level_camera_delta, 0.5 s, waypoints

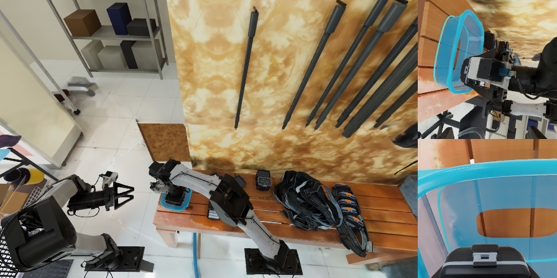R -139 798 311, 1 100 -2, 22 1 98, 61. L -318 692 287, 88 34 32, 32 -94 13, 62. Camera 846, 0 77 64, 100 0 0

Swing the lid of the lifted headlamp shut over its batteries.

R501519499502500502489 L500500499499500501501
